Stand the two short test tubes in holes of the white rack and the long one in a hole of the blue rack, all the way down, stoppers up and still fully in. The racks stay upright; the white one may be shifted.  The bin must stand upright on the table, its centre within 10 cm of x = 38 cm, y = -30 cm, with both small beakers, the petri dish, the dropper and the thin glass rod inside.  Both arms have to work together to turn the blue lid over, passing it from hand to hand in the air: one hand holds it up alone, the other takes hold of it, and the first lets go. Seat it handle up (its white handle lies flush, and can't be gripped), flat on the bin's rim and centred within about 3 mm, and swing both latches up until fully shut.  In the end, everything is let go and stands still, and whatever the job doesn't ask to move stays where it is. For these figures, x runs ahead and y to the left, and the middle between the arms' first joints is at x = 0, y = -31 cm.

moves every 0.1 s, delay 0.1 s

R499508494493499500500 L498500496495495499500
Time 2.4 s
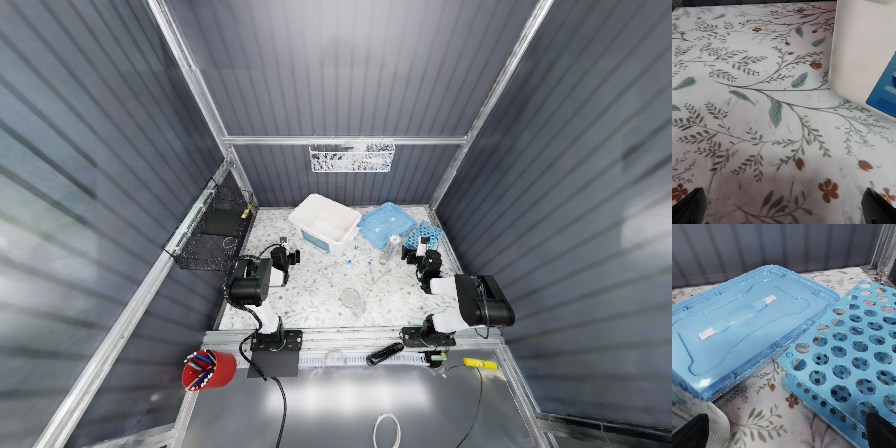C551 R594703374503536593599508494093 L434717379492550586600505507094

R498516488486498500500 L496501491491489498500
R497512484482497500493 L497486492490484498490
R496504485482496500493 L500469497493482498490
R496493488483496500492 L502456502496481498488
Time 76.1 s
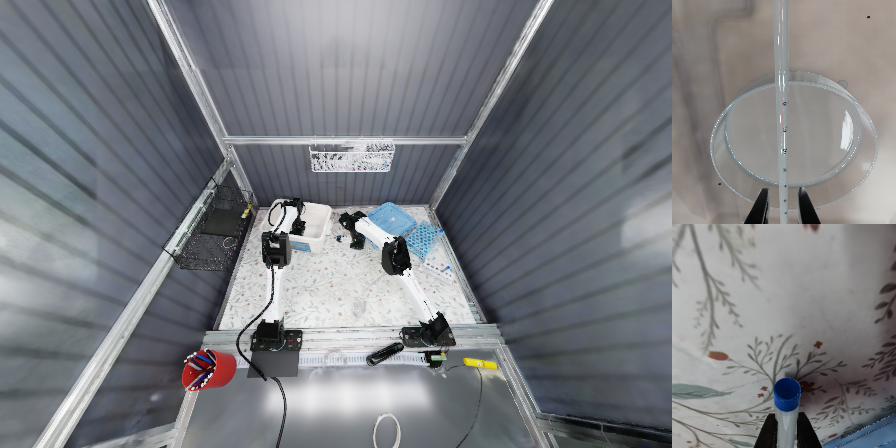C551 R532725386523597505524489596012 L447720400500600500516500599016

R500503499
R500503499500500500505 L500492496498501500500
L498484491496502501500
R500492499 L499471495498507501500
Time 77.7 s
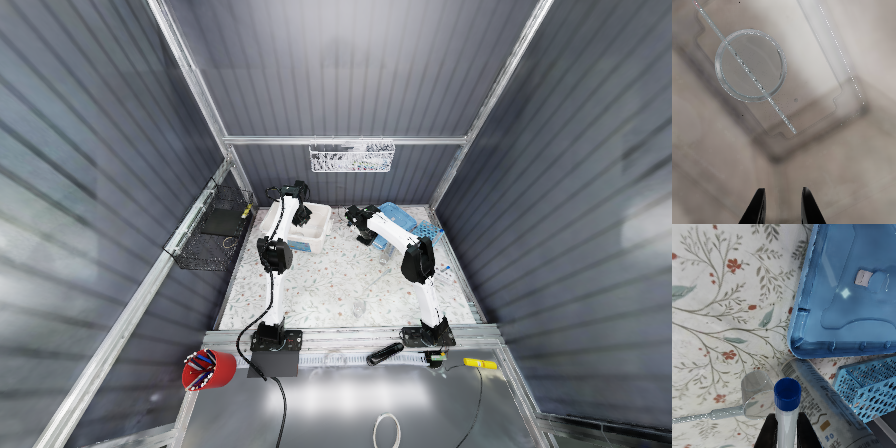C551 R543692378533590528562457566012 L458683394501598518573487567021

R522448492529520505500 L524465483512529502500
R524451493530519506500 L524469481512529502500
R525455493530519506500 L525470481512529502500
R528461494530518507500 L526474481513529501500
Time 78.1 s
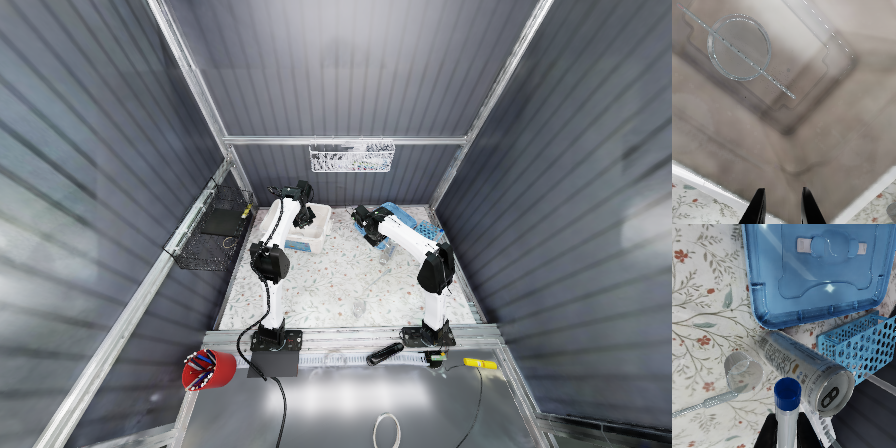C551 R552681372538584540572446543012 L464675384504597523589486544021

R528463497531518507500 L528479481513529501500
R530468499532518507500 L528486480512529500505
R532471502532518507500 L529489481512530500505
R534475503532518507500 L529496482512530499500
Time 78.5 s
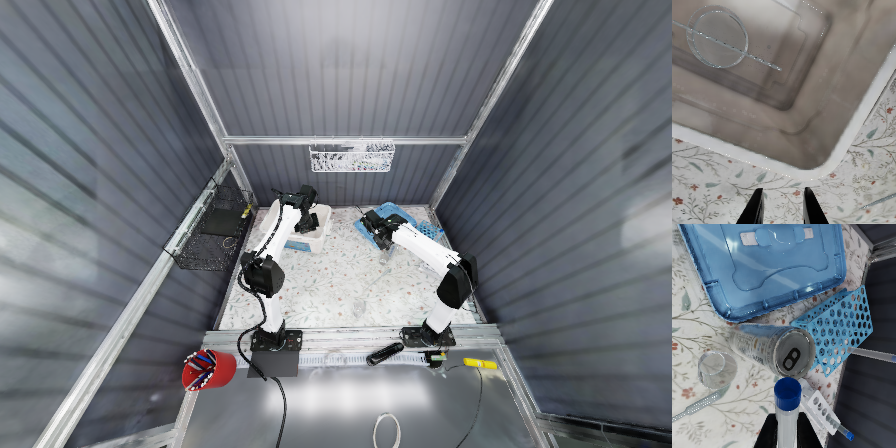C551 R562676368543575551579442520012 L470672374508596526598487517025

R537477505533519508500 L530500481512530499500
R538480506533519508500 L530504481512529499500
R538481506534519507500 L531506482513529498500
R538483506534519507500 L532509483513529498500
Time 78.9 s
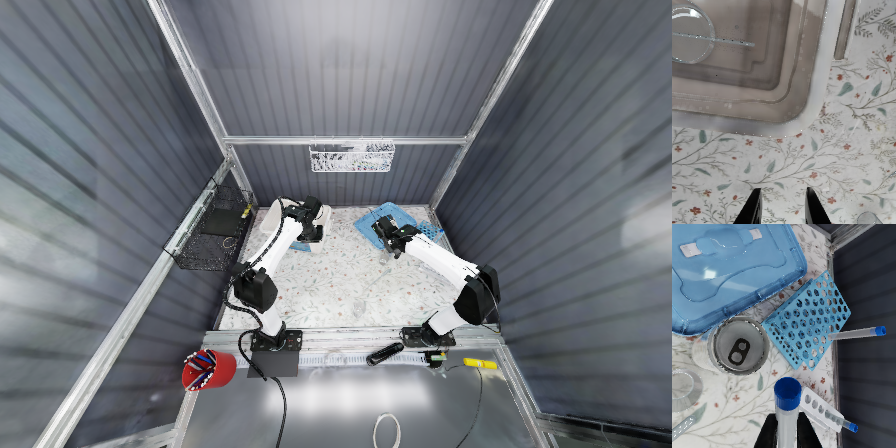C551 R574675365550565558582443494012 L476677363513595527599490489025

R539483505534519507500 L532511484513529498500
R539484503535519507500 L533512484513529498500
R539483502535519507500 L533513484513529497500
R537484501535519507500 L532514483512529497500
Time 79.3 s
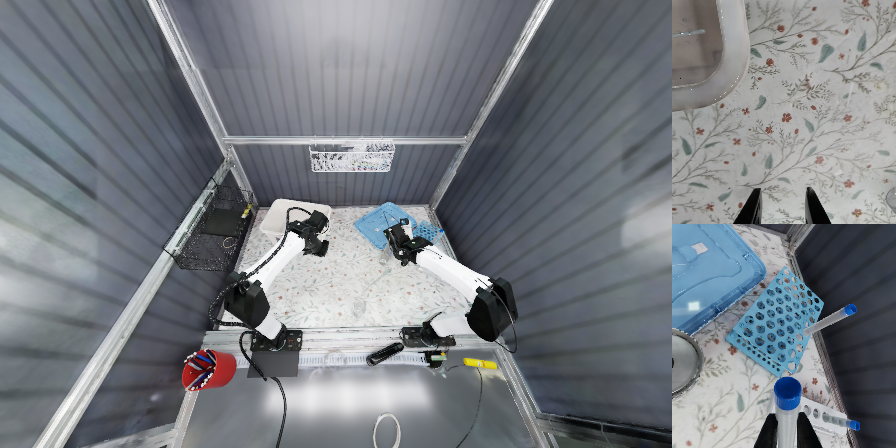C551 R587677363559553561580449468012 L482684352518595527592494462025

R536484501535519507500 L532514483512529496500
R524482503529514506500 L526506493511521495500
R524484502530515506500 L526507492510521495500
R526485500532516506500 L527509490510521495500
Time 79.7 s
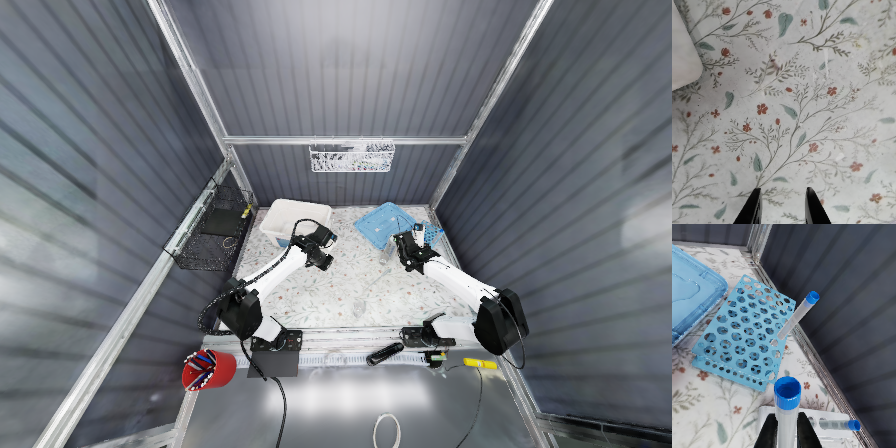C551 R596679362566543562575460448012 L486691345522594526581497442025

R533493495532518506500 L527513483509522496500
R533495493533519506500 L525513482507520496500
R529497495533519506500 L521507489506515496500
R526501495534518506500 L518504494506512495500
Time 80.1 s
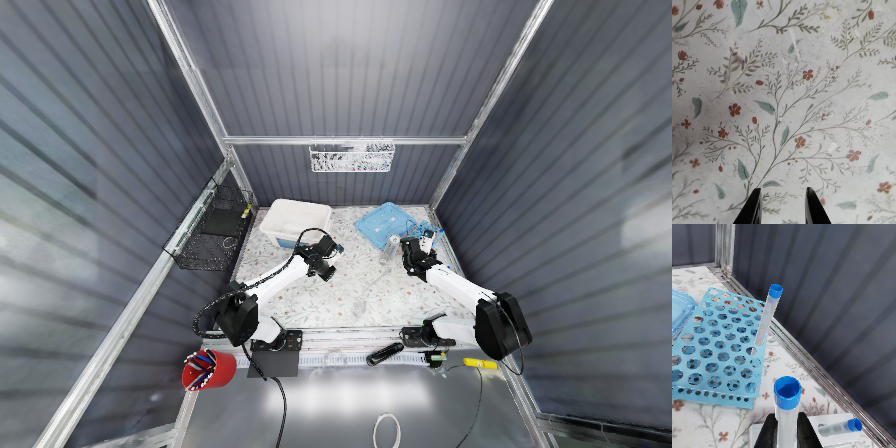C551 R607684358575534557566472430012 L490698337525594523569499427025

R520505497532517506500 L515499499505508495500
R514508498528515505500 L513496502505505494500
R509501501525512504500 L513493505505504494500
R506498501521509503500 L513493505504503494500
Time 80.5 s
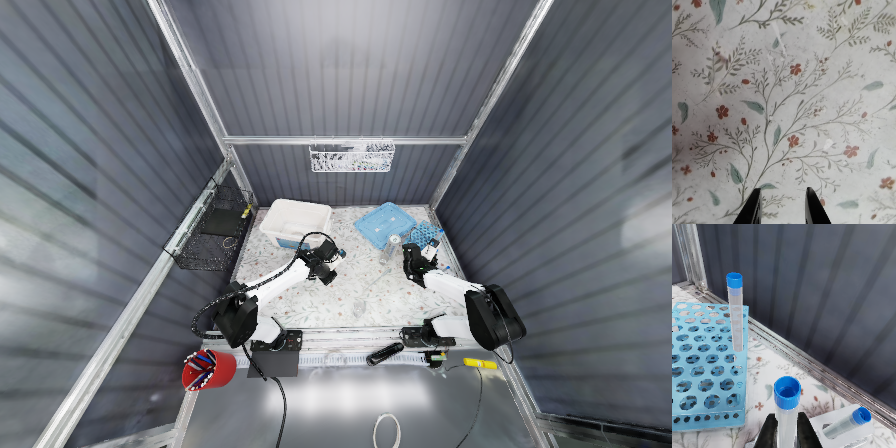C551 R611692356581528552557486419012 L491700336526594523566501425025

R505497501518507502500 L512494504504503495500
R504499500515506502500 L512494504503503495500
R504499499512505501500 L510494503503502495500
R504496499511505501500 L507496503502501496500
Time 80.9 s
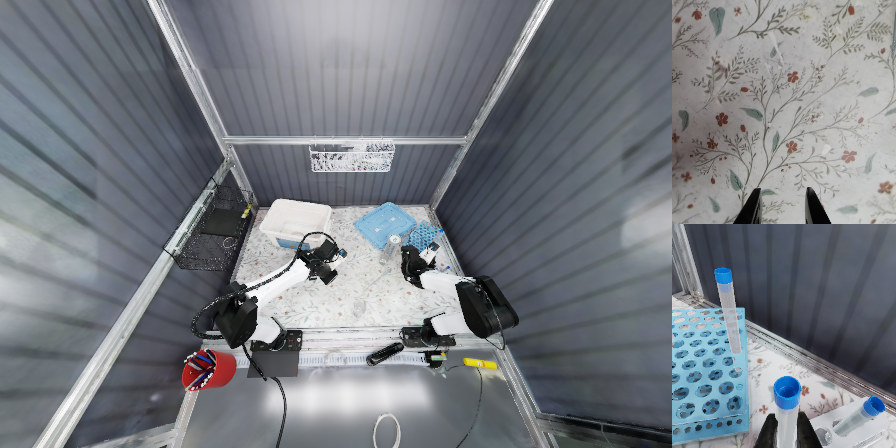C551 R612695356582526551554491417012 L493699336529593524564500423025

R503496499511504501500 L504497502
R503497500510504501500
R503499499509503500500
R503498499509503500500
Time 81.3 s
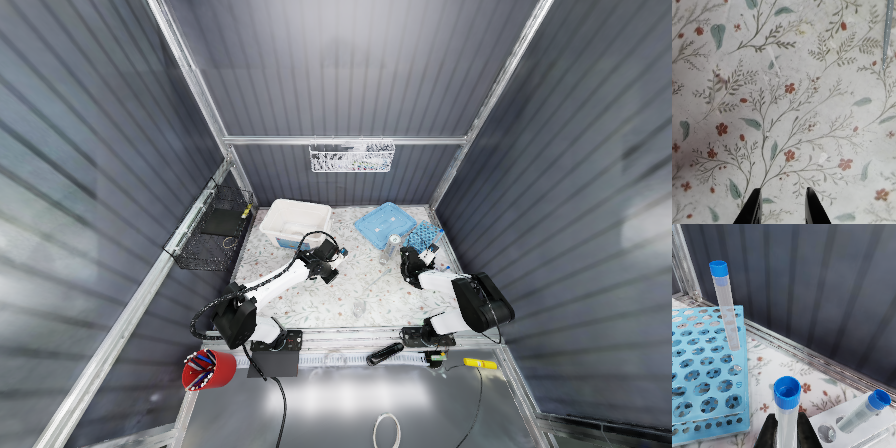C551 R612697356583525551554493416012 L494698337531591526564500423025

R503495499509503500500
R503491500509503500500
R503489500508503500500
R503490499507503500500
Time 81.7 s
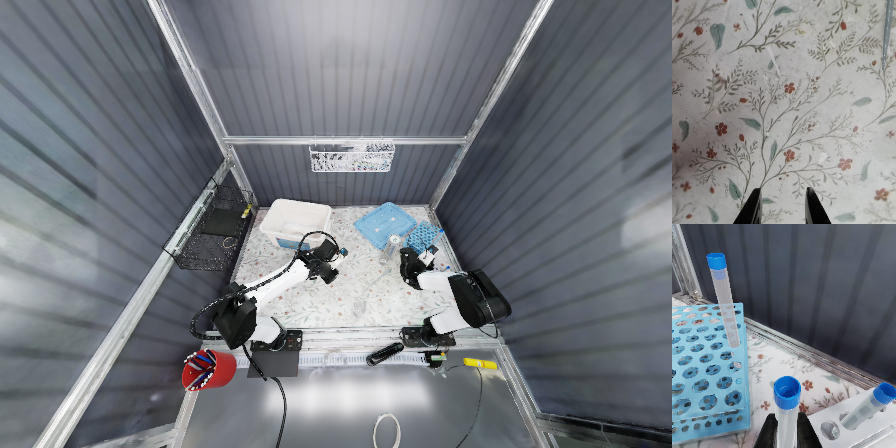C551 R612699356582525551554495416012 L494698337531591526564500423025

R503490499507503500500
R503490499507503500500
R503491499507503500500
R502492499506502500500
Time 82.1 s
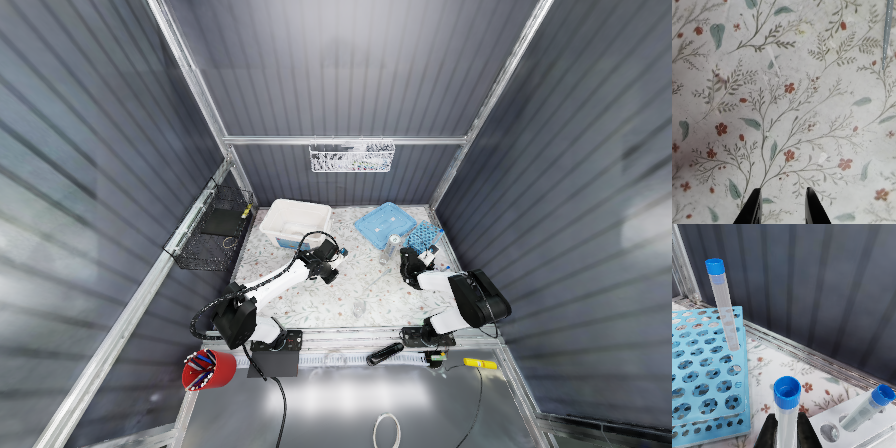C551 R612698356583523550552496415012 L494698337531591526564500423025

R501494499504501500500
R500496500
R500498501
hold
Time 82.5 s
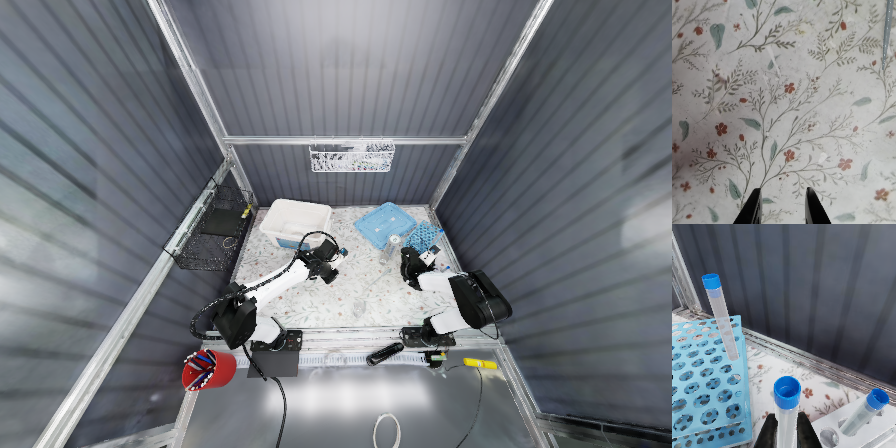C551 R613696356584521550551500414012 L494698337531591526564500423025

hold
hold
hold
R500503499
R500505498
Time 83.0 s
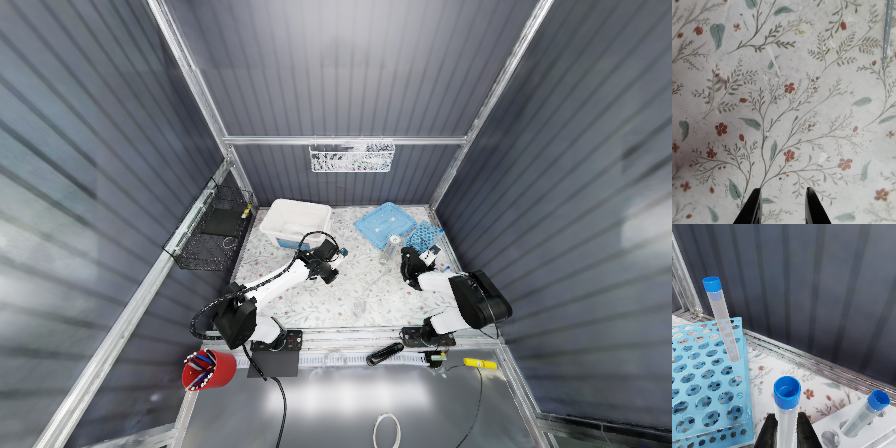C551 R613696356584521550551500414012 L494698337531591526564500423025

R499506497
R499507498
R499507499
R499508500
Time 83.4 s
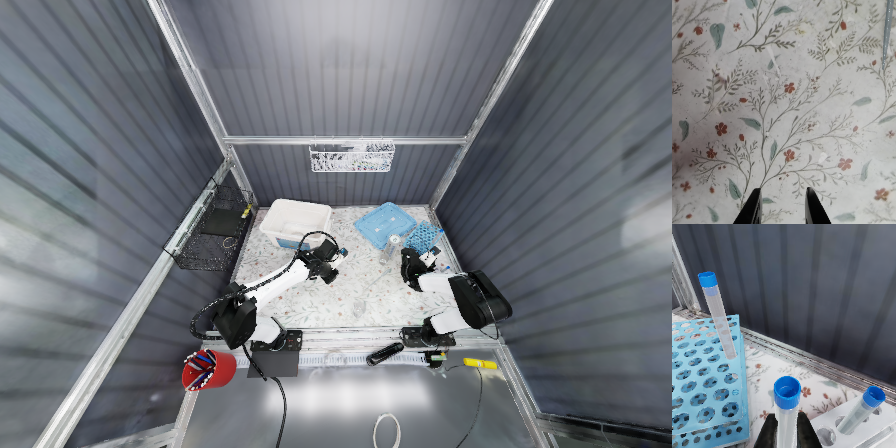C551 R613697355584521550551500414012 L494698337531592525564500423025

R498509501
R498509501
R498508501
R498508501
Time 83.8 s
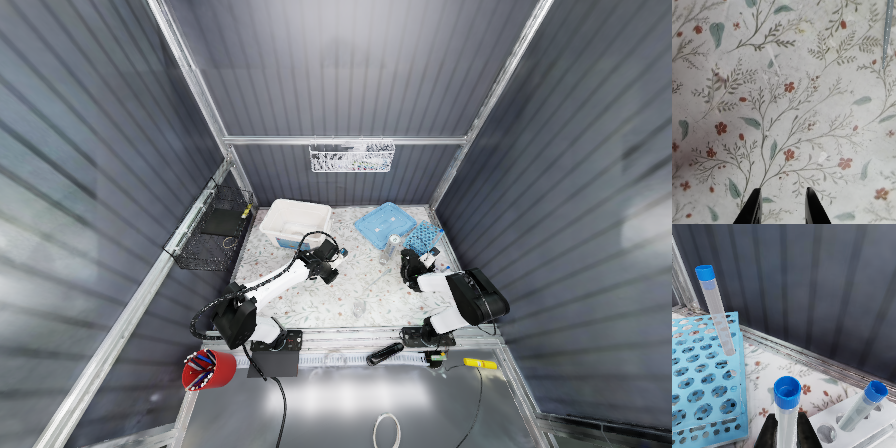C551 R613699355584521550551500414012 L494698337531592525564500423025

R498507501
R498506501
R498504501
R499504501
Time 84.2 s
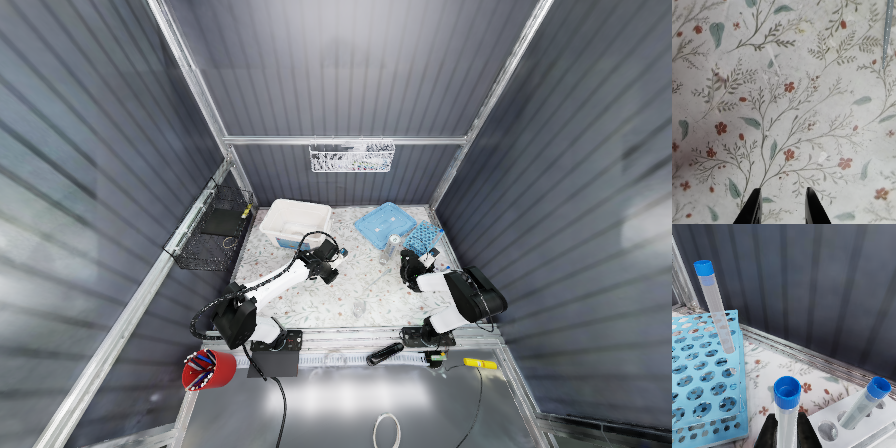C551 R613699355584521550551500414012 L494698337531592525564500423025

R499504500
R499504500
R499504500
R499502501
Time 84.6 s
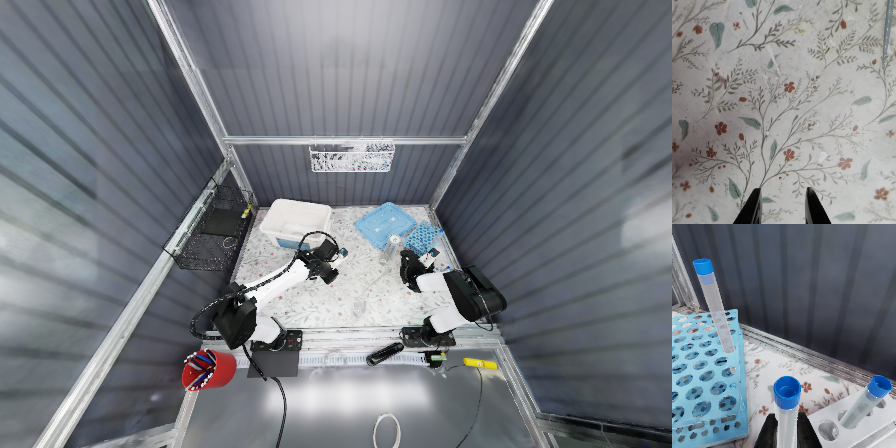C551 R613700355584521550551500414012 L494698337531592525564500423025

hold
hold
hold
R499505501
R499510501
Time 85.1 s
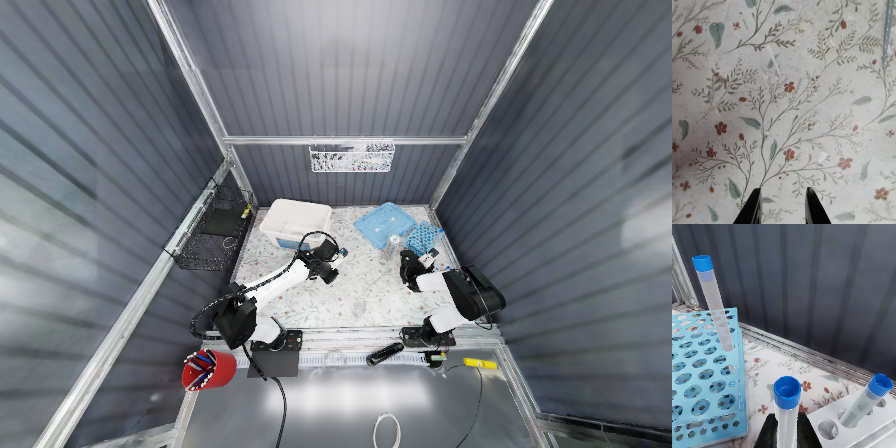C551 R613701355584521550551499414012 L494698337531592525564500423025

R499513500
R499513500
R499510501
R499509501
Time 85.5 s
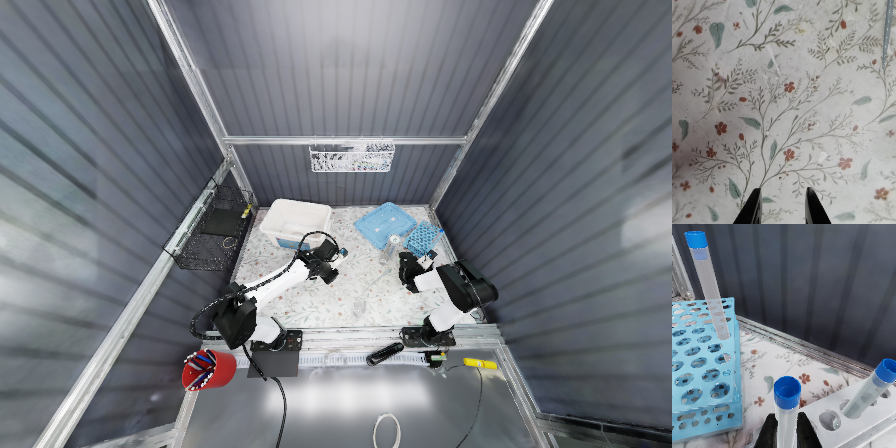C551 R613706355584522549551497414012 L494698337531592525564500423025

R499508501503500501500
R499508501503500501500
R499505501503500501519
R499502501502500501519
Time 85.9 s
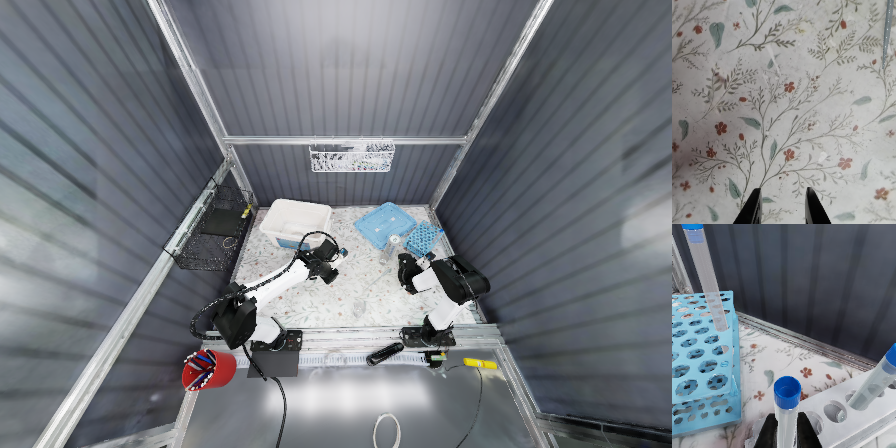C551 R613709355584521549551498414019 L494698337531592525564500423025

R499499501502500501512
hold
hold
hold
